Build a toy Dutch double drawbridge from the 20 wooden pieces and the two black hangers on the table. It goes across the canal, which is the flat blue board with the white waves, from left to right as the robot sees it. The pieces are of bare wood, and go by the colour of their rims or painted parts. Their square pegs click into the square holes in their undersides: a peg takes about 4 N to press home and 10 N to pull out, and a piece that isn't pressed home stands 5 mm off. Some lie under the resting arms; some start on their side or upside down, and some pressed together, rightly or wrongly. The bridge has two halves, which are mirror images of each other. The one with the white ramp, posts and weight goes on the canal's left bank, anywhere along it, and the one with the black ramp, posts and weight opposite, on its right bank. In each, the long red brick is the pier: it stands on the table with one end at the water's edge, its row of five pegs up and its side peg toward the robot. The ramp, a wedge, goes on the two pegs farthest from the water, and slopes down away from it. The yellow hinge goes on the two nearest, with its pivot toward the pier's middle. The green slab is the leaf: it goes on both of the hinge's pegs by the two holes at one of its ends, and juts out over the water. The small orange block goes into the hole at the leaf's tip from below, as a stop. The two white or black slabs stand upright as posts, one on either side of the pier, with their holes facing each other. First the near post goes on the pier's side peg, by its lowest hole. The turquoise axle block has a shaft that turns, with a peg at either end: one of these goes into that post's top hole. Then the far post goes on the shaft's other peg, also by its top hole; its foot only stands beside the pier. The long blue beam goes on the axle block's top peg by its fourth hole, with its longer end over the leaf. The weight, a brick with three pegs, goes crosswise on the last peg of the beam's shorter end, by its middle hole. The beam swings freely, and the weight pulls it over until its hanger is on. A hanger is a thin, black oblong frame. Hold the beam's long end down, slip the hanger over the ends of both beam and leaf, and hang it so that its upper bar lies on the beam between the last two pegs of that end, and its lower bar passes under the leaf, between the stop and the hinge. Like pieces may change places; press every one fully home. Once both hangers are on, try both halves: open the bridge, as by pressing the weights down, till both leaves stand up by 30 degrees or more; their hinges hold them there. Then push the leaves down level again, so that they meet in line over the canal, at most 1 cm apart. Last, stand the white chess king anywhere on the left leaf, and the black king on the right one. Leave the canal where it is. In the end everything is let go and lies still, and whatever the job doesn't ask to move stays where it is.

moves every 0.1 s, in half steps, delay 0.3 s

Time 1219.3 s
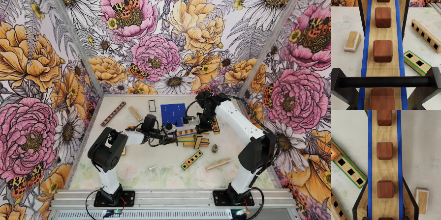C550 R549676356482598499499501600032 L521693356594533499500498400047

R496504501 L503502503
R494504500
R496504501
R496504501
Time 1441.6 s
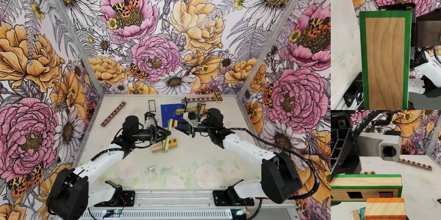C550 R517657353403516518516488598031 L509656340599512510514402484031

R500496503 L499504507496496501490
R501496501 L499504507496494501490
R501496501 L501504507496494501490
R501496501 L501504507494494503490
R501496501 L501506510494492503490
R500496503 L500506511494492503490
R500496503 L500506511494492503490
R501496501 L500506511494492503490
R501496501 L500506511494492503490
R501496501 L500506511494492503490
L500504508494492503490
L500504508496494501490
R504498507
R506498509 L500496497
R506498509 L500494494
R506498509 L501494493
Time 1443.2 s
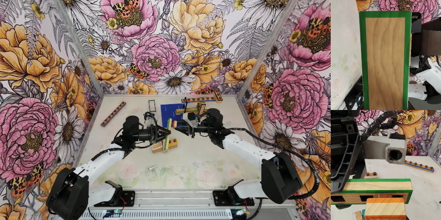C550 R516657352402515516514488598031 L509658342598514514516402487031

R506498509 L501494493
R506498509 L501494493
R506498509 L501494493
R506500509 L500494492
R506500509 L500494492
R504500507 L501494493
R503498506 L501494493
R503498506 L500494492
R503500506 L500494492
R503500506 L501494493
R503498506 L500494492
R503498506 L500494492
R501500504 L501494493
R503500506 L500494492
R501500504 L497490489
R503500506 L494488483506504500490
R501500504 L494488483506504500490
R503498506 L494484477508506500490
R501500504 L493482476510506499490
R501500504 L493482479510506499490
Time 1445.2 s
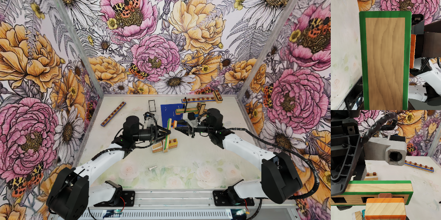C550 R516657352403515516514487598031 L509658341598515514517402489031

R503502503 L494484483510506499490
R503502503 L497488486508506500490
R503502503 L497488486507506499490
R503502503 L497486486508506497490
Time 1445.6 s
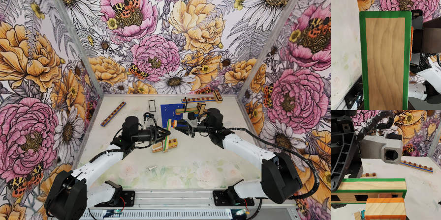C550 R516656353403515516515487598031 L508657340598515514517402487031

R503502503 L499484487508506497490
R503502503 L497484489508506497490
L497484489508506497490
L497484489508506497490
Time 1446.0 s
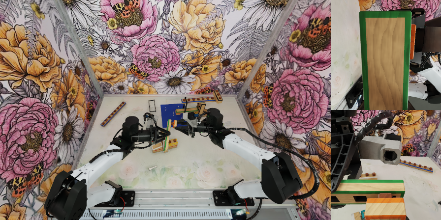C550 R516656353403515517515487598031 L508657340598516514518402488031

L497484489508506497490
L497484489508506497490
L497484489508504497490
L497486492506502497490
L499492496
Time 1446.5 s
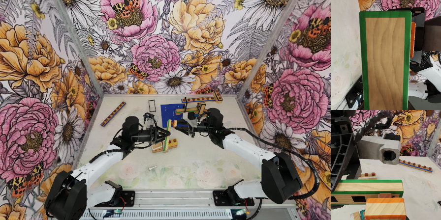C550 R516656353403515517515487598031 L508657339598516513517402487031

hold
hold
hold
hold
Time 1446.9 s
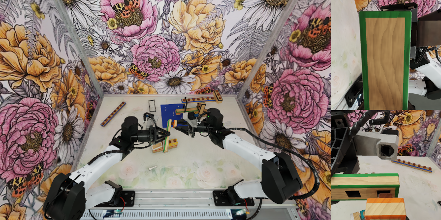C550 R516656353403515517515487598031 L508655338598514512516403484031

hold
L501500504
L504500507504500499490
L504500507
L504500507
L503504508
L503504508
L503504506
L501502504
hold
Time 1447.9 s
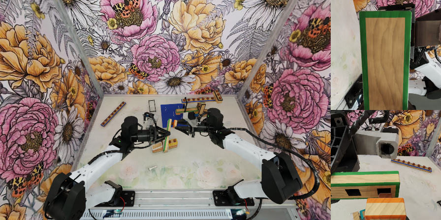C550 R516656353403515517515487598031 L508655339598514513516403483031

L501502504
hold
hold
hold
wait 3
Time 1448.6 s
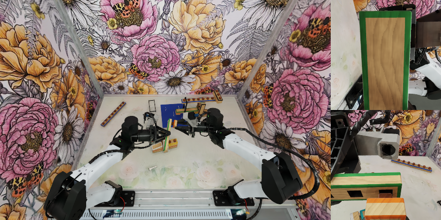C550 R516656353403515517515487598031 L509656339598514513516403483031

hold
L501500496493500501490
L501498493487502501490
L501498493487502501490
L503500492487502501490
L504508490493502501490
L506512492500502500490
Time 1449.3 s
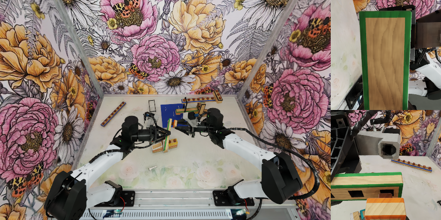C550 R516656353403515517515487598031 L509655340598513512515403482031

L504510493497502500490
L503510494494500500490
L501512493493500501490
L501512493493500501490
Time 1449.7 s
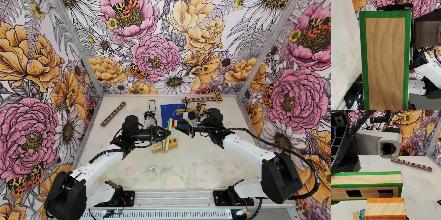C550 R516656353403515518516487598031 L509654339598513512515403482031

L501512493493500501490
L501512493493500501490
L501512493493500501490
L501512493493500501490
L500512494493500501490
L500510494494500503490
L500508494
L500508494
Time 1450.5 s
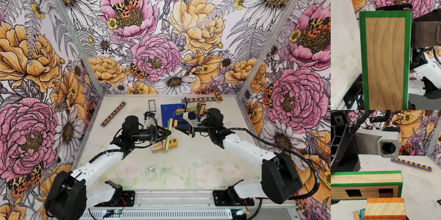C550 R516657353403516518516488598031 L509655339598513512515403483031

L500508494
L500508494
L500508494
L500508494
L499508496
L499508496
L500508494
L500508494
L499508496
L499508496
L499508496
L499508496
L500508494
L500508494
L499506496
L494502500497500500490
L490498504499500499490
L490498504
L492500503
L492502500499502501490
L493506499
L494506500
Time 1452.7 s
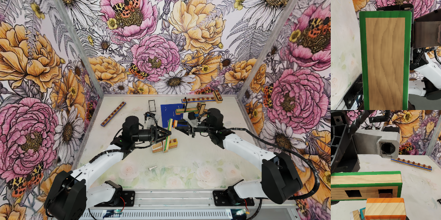C550 R516657353403515518516487598031 L509655339598513512515403483031

L494502500
L494500500
L494500500
L496500501
